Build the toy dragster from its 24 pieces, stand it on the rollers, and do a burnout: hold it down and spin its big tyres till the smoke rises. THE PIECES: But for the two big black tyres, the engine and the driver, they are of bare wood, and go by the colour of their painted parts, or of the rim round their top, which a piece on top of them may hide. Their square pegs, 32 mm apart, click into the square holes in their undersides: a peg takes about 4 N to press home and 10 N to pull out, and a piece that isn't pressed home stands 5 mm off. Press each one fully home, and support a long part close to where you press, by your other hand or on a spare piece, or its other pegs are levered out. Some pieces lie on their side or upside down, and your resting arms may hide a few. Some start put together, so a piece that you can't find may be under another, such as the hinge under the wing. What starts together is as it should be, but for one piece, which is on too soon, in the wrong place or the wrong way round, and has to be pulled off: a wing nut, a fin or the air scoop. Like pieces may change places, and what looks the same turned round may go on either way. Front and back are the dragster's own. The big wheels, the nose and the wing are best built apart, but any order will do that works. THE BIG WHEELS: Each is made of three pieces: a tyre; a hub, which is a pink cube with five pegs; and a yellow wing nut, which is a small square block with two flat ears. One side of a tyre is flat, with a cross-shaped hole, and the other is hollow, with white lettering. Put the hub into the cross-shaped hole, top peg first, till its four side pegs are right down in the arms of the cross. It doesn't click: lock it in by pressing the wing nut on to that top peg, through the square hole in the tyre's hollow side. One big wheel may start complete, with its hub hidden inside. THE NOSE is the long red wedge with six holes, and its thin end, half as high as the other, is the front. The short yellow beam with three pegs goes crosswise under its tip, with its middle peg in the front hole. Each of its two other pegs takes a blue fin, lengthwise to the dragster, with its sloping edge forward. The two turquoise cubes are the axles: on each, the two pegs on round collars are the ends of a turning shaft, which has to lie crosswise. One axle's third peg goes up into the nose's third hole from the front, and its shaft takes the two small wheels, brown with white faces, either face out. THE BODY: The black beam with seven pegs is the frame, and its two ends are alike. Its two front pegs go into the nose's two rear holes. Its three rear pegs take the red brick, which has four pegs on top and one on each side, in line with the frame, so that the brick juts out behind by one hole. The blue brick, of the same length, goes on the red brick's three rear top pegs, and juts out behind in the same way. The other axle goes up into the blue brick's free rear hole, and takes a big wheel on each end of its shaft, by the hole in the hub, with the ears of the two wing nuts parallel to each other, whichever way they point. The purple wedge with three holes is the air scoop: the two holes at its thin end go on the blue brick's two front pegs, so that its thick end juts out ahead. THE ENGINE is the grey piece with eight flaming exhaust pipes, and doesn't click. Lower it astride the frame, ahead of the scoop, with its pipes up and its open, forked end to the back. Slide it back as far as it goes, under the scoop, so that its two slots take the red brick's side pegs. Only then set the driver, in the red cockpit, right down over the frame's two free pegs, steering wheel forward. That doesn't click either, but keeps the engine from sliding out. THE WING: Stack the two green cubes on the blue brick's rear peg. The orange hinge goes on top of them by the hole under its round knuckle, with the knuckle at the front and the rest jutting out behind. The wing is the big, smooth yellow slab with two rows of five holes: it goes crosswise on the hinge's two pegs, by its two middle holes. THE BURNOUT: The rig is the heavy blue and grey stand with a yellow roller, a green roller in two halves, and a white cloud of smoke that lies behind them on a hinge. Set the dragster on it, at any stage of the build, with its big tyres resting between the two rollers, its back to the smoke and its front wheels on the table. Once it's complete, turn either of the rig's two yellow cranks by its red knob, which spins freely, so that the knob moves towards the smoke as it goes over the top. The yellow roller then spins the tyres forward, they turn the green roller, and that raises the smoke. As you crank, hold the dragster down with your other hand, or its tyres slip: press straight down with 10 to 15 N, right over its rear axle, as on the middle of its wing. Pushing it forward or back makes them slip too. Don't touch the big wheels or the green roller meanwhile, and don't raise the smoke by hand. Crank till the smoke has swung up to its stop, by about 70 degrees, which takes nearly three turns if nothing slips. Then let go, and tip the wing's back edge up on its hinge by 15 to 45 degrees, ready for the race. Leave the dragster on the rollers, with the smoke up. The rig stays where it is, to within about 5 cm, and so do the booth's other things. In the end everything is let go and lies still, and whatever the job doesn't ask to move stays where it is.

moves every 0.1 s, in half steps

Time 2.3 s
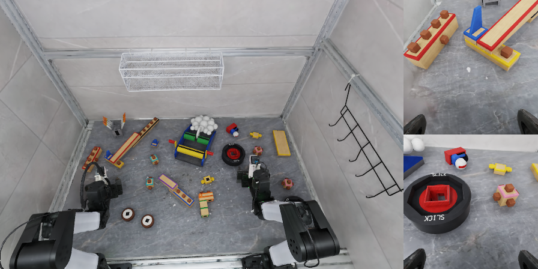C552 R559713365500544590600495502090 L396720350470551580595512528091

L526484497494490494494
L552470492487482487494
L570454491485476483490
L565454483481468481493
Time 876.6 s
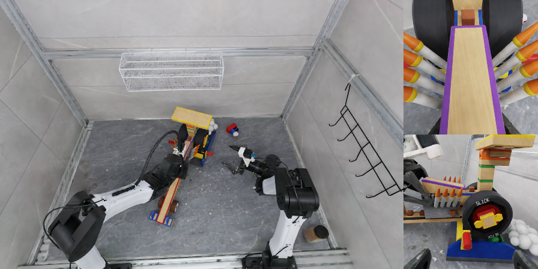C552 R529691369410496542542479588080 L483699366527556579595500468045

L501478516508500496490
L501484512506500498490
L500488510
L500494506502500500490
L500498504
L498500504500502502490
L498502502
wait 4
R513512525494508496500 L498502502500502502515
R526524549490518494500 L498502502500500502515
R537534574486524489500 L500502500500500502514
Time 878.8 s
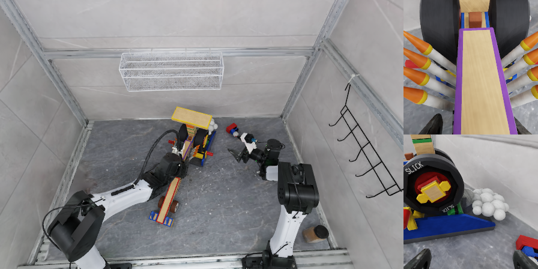C552 R541700392422514561560488579080 L482699367525556579595501468058

R538540556482518493500 L481506443490498506500
R538542554480518491500 L479496443492496504500
R539546560478518491500 L476492445494494502500
R549546576478520489500 L473488441494492502500
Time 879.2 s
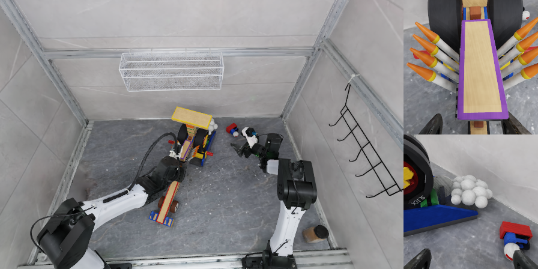C552 R546704401429522566567492574080 L479696361524557579595502469058

R540538554482516491500 L476494451494494502500
R540542550480516493500 L480476463496494502500
R540546556478516493500 L483460469496496500500
R543542566480518491500 L487450471
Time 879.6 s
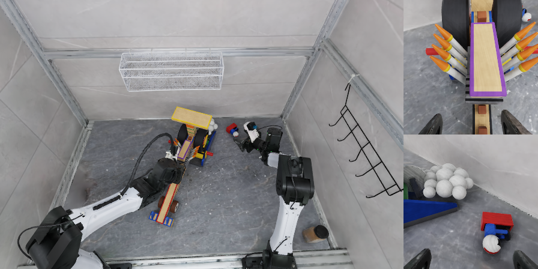C552 R552708411435531570572496569080 L476691358522557580596503472058

R537536558482516493500 L473436485498492498500
R530528545484512497500 L454434496498486498500
R524524543486510501500 L436444503496482500500
R519518531490506502500 L444468499494486502500
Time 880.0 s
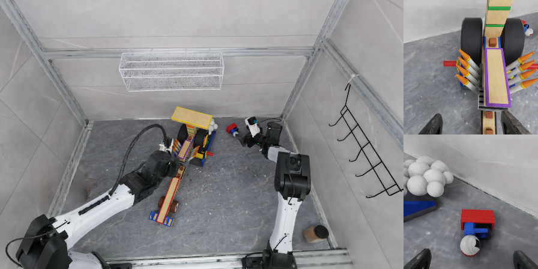C552 R555711419440536572576498564080 L471680360518554582597501478058

R511522525492504504500 L440476499492486502500
R503522522494504504500 L434482499492486502500
R499522526496502506500 L426476505494482502500
R493524524 L424470505496482500500
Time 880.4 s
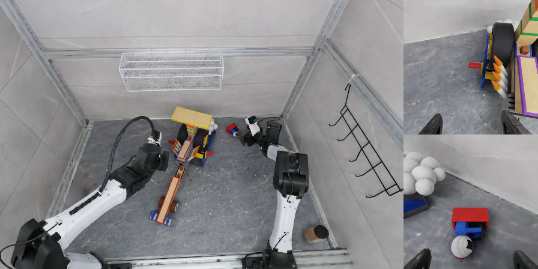C552 R556714421441538572578501563080 L460677364509556582599502488058

R491524524 L428468505496486498500
R489522520 L450496502498490498500
R487516519 L472524501500496496500
R487506515 L498544494
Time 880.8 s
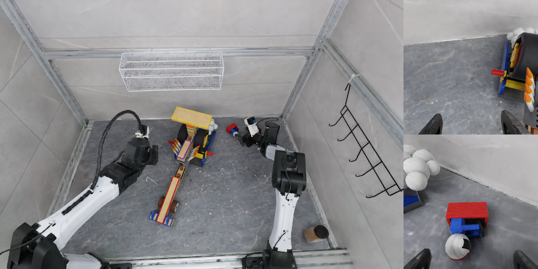C552 R556719423442539571578503562080 L450676367502555583600502497058

R491498514 L506552490498504498500
R495494514 L512532493498506498500
R495492514 L512526495
R495492514 L510532494
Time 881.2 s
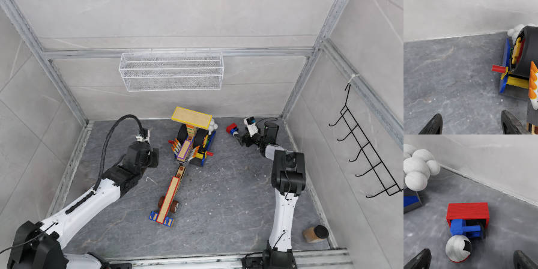C552 R556719423442539571578503562080 L450679367502555584600501497058

R495494512 L508540492496504500500
R495496512 L508540492494504500500
R495496512 L512526493496506500500
R495496512 L514514493496510500500
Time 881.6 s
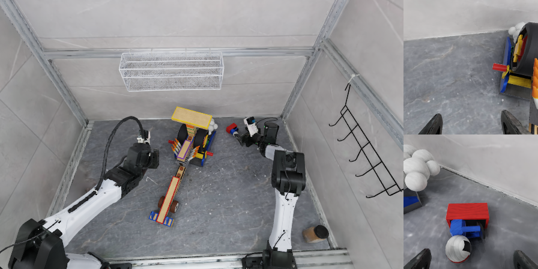C552 R556719423442539571578503562080 L450681367502555584600501497058

R495496512 L518508491496512500500
R495494512 L520504491496512500500
R496496508 L518504491498510498500
R496496504 L516504493498510498500
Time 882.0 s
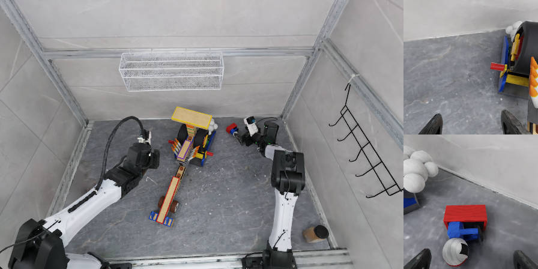C552 R556719424442538572578503562080 L451681367504555583600502494058

R496496504 L514504493498508498500
R496496502 L514504493498508498500
R496496502 L512504493498506498500
R496498502 L512504493498506498500
R496496502 L512504493498506498500
R496496502 L510502492
R496498502 L512504493
R496498502 L512504493
R496498502 L512504493
R496498502 L510504492
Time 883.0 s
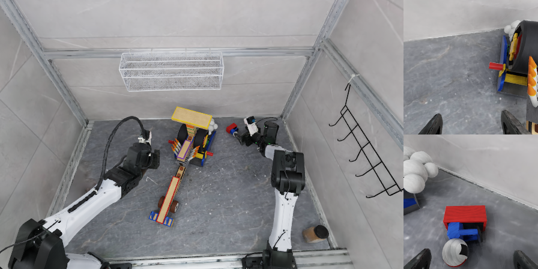C552 R556719424442538572578503562080 L451681367505555583600502493058

R496498502 L512502493
R496498502 L510502492
R496498502 L508502492
R498496500 L508504492
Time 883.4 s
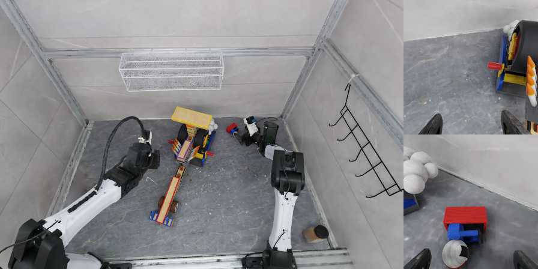C552 R555719425442537572578502562080 L451681367506555583600501492058

R498498500 L508502492
L508502492
L508502492
L508502492
L508502492
L506502494
L504502494
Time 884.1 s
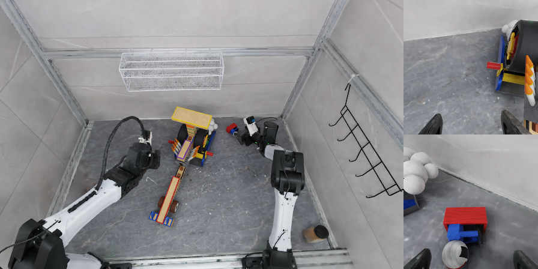C552 R555719425442537572578502562080 L452681367507555583600501492058

L502502494
L502502494
L500502496
L500502496
L500502496
L500502496
L500502496
L500502496
L500502496
L500502496
R492504506 L498502496
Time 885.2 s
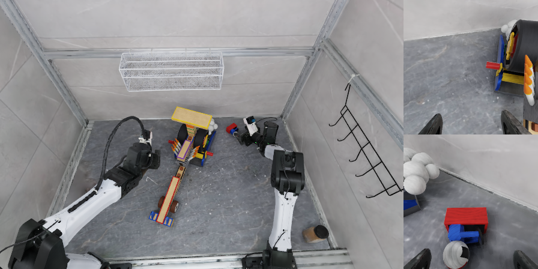C552 R555718425441537572578503563080 L452681367507556583600501491058

R484508509 L498502496
R475512513 L498502496
R475512511 L500502496
R484510509500502498500 L498502496
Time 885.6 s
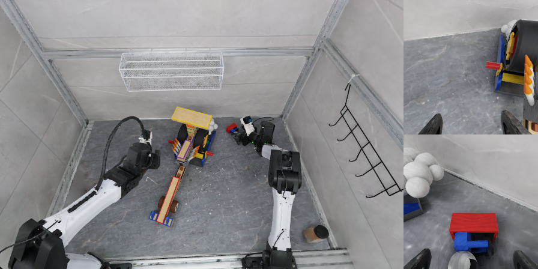C552 R551720426439537570576503564080 L452681367507556583600501491058

R491506512 L498502496
R497506514 L498502496
R499506512 L498502496
R498506510502504498500 L498502496
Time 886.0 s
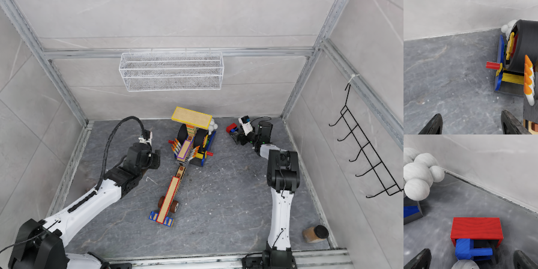C552 R549721427439536570576503565080 L452681367507555583600501491058

R496508508 L498502496
R496506510 L498502496
R498506510
R500502508
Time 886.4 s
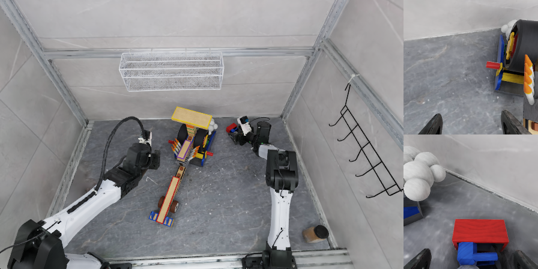C552 R548722428439536570576503565080 L452681366507555583600500491058

R504502506
R506500506
R506502506
R506502504
R506502504
R506504504
R506502504
R506504504
R506504504
R506504504
R506504504
R506504504
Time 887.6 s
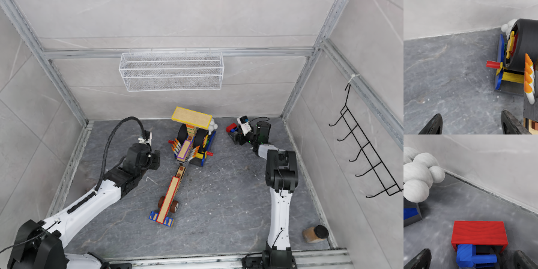C552 R548721428439536571576502564080 L452682366507556583600501491058

R504502502
R496506510
R489510516
R487508515
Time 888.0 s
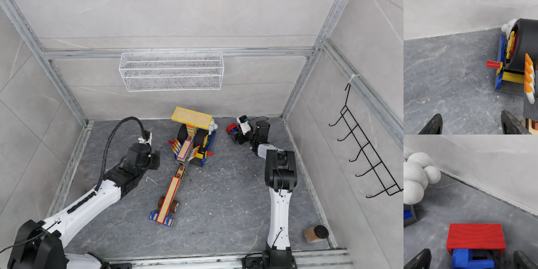C552 R547722430440536572577501564080 L452682366507556583600501491058

R487510513
R489508512
R491506512
R492508510
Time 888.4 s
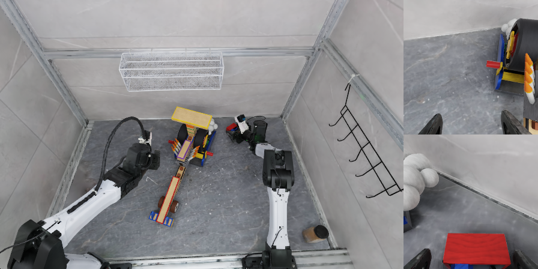C552 R545723432440535572577500564080 L452682366507556583600501491058

R492512510
R492512508
R494514506494500500500
R496512500494500500500
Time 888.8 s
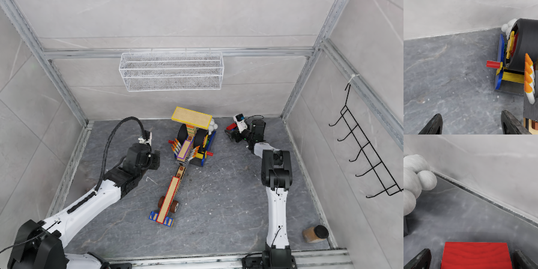C552 R544723434440535572577500564080 L452682366507556583600501491058

R498510498494500500500
R500508496494500500500
R500508496494500500500
R500508496
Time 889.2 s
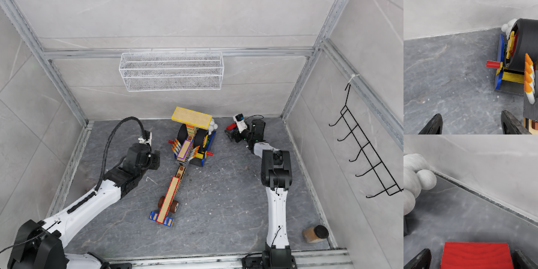C552 R544724434440535572577500564080 L452682366507556583600501491058

R500506498
R500506498
R500506498
R500508496
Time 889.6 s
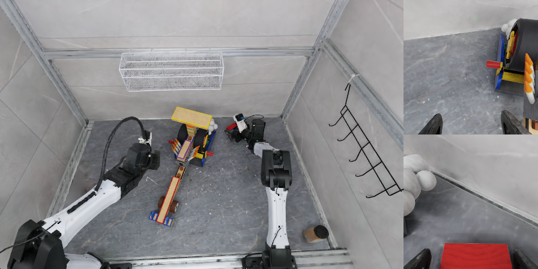C552 R544723434440535572577500564080 L452682366507556583600501491058

R500508496
R500508496
R500506496
R500506498
R500506498496500500494
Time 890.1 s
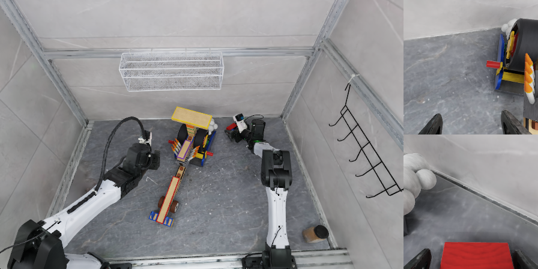C552 R544724434440536572577501564079 L452682366507556583600501491058

R500506498496500500494
R500506498498500500488
R500506496498500500488
R500506496498500500488
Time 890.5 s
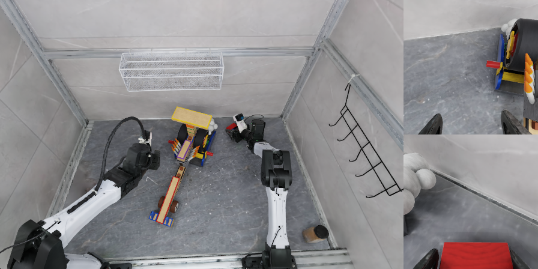C552 R544724434440536572577501564063 L452682366507556583600501491058

R500506496498500500488
R500504496498500500488
R500506496498500500488
R500504496498500500494
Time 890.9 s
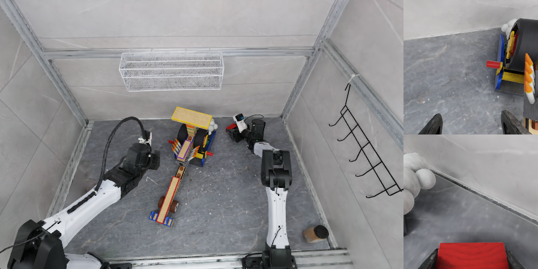C552 R544724434440536572577501564058 L452682366507556583600501491058

R500504496498500500494
R500506496498500500494
R500506496498500500504
R500506496
R500504496
R500504496
R500504496
R500506496
R500506496
R500504496
R500504496
R500504496
R500504496
R500504496
R511476488
R523446481500500500500
R528416451506494500500
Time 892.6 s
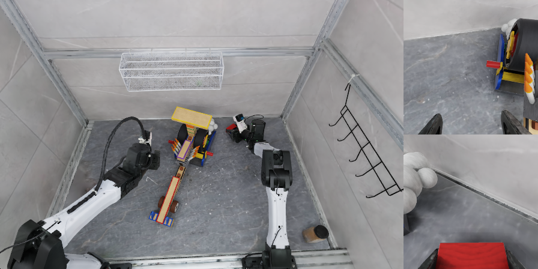C552 R544724432440537571577502564058 L452682366507556583600501491058

R527388427512488499500
R534368409516486495500
R536356404518484493500
R510362404521476483500
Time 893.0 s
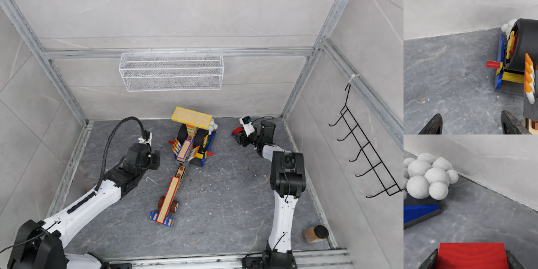C552 R550712418439539569575501566058 L452682366507556583600501491058

R486380409519466475500
R464406416520460467500
R452432418516456463500
R454462416510458460500
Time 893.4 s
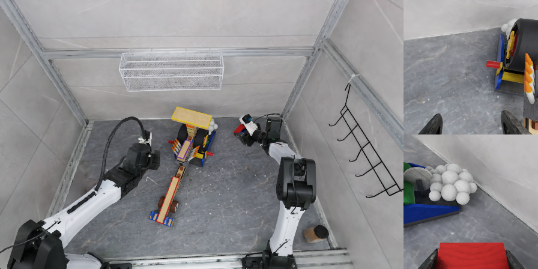C552 R547699408435543563563484576058 L452682366507556583600501491058

R460478416508462458500
R470488419508464456500
R478494421510466452500
R478498419510466452500
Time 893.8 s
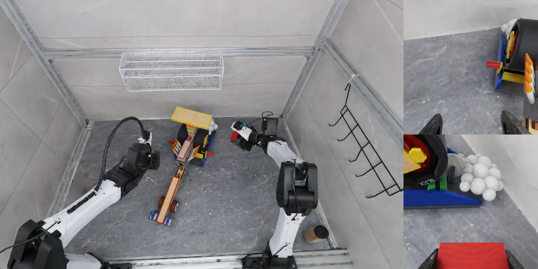C552 R542699398435555553545471585058 L452682366507556583600501491058

R474502417510464454500
R474500415510462456500
R474498417510462456500
R476496417510462458500
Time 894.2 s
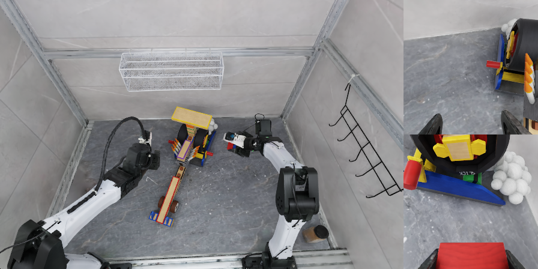C552 R536701388439567543522461590058 L452682366507556583600501491058

R478496417508462458500
R480498417508462458500
R480500417508462458500
R482502415508464456500
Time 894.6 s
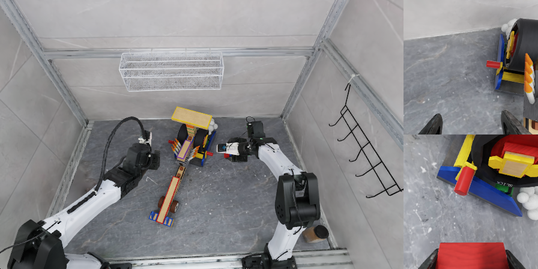C552 R531702377446576535496456590058 L452682366507556583600501491058

R482502415506464456500
R484502417506464456500
R488502419506464458500
R490506419506464458500
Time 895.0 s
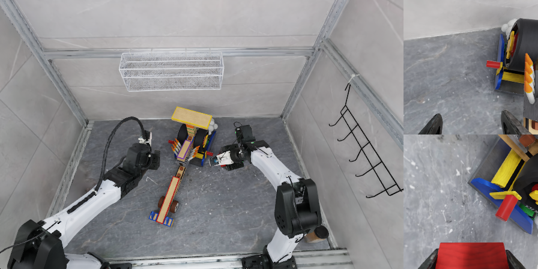C552 R526703367456585529471456585058 L452682366507556583600501491058

R492506420506466456500
R492504422506466456500
R494502422506466456500
R496502422506466456500
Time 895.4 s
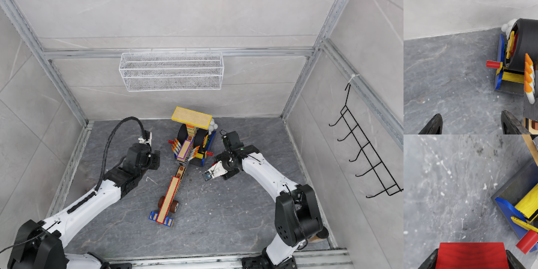C552 R520704357469591526448461576058 L452682366507556583600501491058

R500504422506466456500
R500506422506466454500
R501506424504468454500
R503514426504468452500
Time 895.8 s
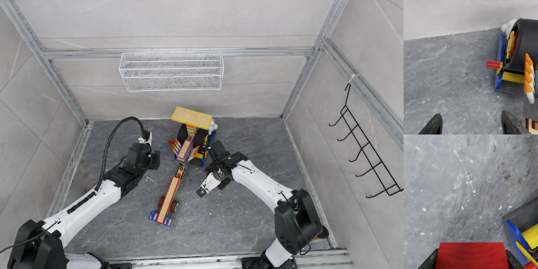C552 R515706346482595525428470563058 L452682366507556583600501491058

R505522426504468452500
R509536426502468450500
R511544428502468450500
R511546440504474454500
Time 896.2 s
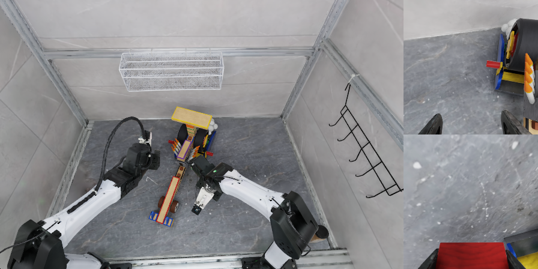C552 R510710335496596526414483548058 L452682366507556583600501491058

R510548450504478458500
R514542463504484466500
R513534473505490472500
R515530481505496478500
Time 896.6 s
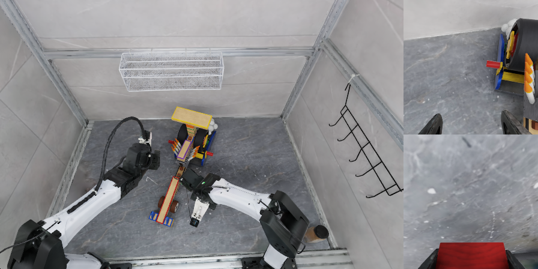C552 R508716329505596529408493538058 L452682366507556583600501491058

R517534485503498480500
R523536489501502482500
R526536491499502484500
R526526491499502488500
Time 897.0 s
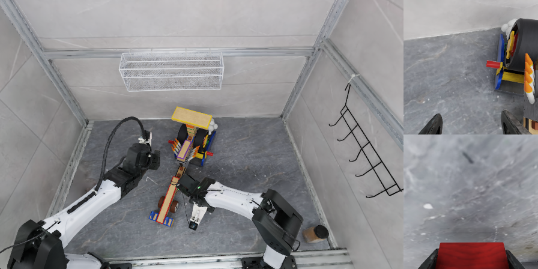C552 R507721328508595530407496538058 L452682366507556583600501491058

R524522491499502488500
R524522491499502488500
R524522491499500488500
R526522491497500488500
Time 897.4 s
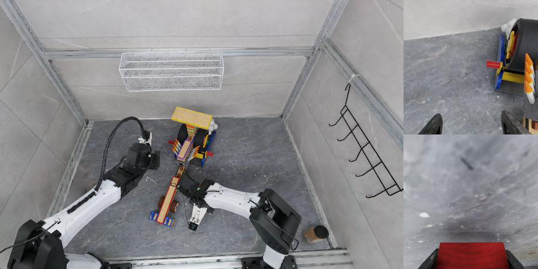C552 R507723329508595530408496538058 L452682366507556583600501491058

R526522491497500488500
R524520491499500488500
R526520491497500488500
R526516491497500488500
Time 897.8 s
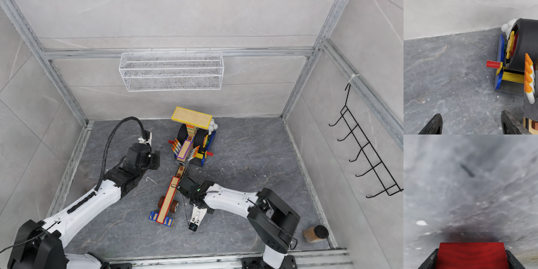C552 R507725329508595531408496538058 L452682366507556583600501491058

R524510491497500488500
R527508489497500488500
R527508489497500488500
R529508489497500488500
R529508489497500488500
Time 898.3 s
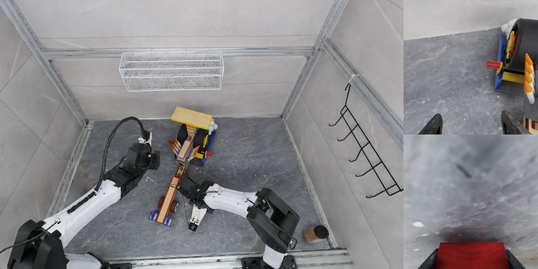C552 R507725329508595531408495538058 L452682366507556583600501491058

R529508489497500488500
R527508489497500488500
R527506489497500488500
R527508489497500488500
R529508489497500488500
R529508489497500488500
R529506489497500488500
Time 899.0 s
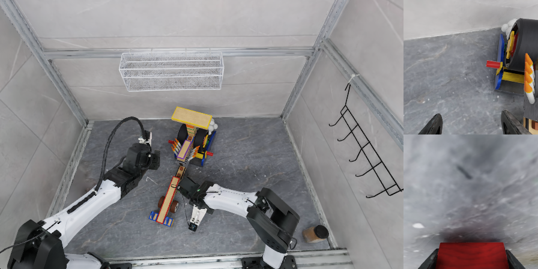C552 R507726329508595531408495538058 L452682366507556583600501491058

R529506489497500488500
R527506489497500488500
R514502491496500494500
R500498494496500500500
R490494496496500504500
R482490497496500508500
R486490497496500506500
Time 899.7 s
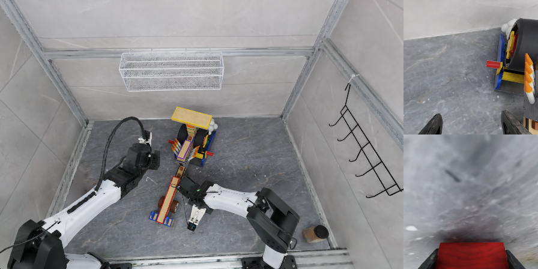C552 R505725329504595531408492539058 L452682366507556583600501491058

R492490498
R500494496496500500529
R504494494496500498529
R504494494496500498518
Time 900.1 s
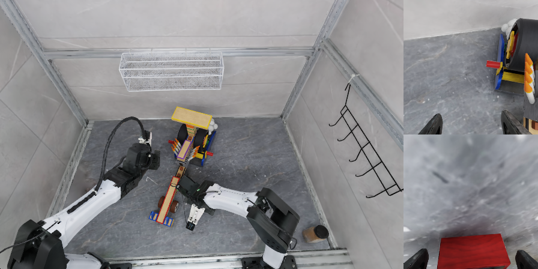C552 R504725329503595530408490539085 L452682366507556583600501491058

R506494494
R506494494
R506494494
R506494496
R506494496
R515470483496502494500
R526446467494506490500
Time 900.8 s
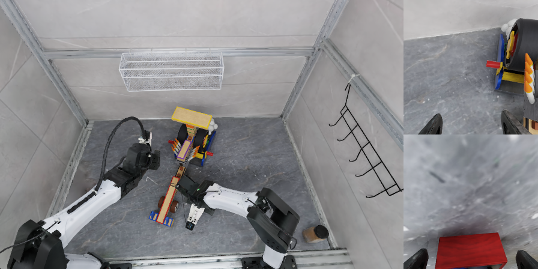C552 R504724329503595530409490539086 L452682366507556583600501491058

R526420461494506490500
R524400461498506492500
R523420471500504492500
R526426467496504494500 L506494494498508502500
